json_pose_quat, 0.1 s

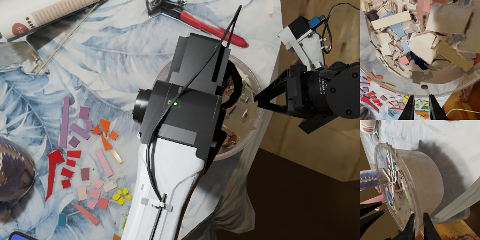R 146 -137 75, 56 52 -65, -47 -45 -76, 13. L 199 -2 99, 3 -1 -100, -98 -19 -2, 21. Camera 136 70 807, 12 -13 -98, -76 -66 0
{"right": {"position": [0.146, -0.137, 0.075], "rotation": [0.383, -0.834, 0.360, -0.170], "gripper": 0.013}, "left": {"position": [0.199, -0.002, 0.099], "rotation": [0.004, -0.770, 0.637, -0.014], "gripper": 0.021}}

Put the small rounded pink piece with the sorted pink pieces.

{"right": {"rotation": [0.383, -0.834, 0.359, -0.170], "gripper": 0.009}, "left": {"position": [0.198, -0.004, 0.100], "rotation": [0.005, -0.772, 0.636, -0.014]}}
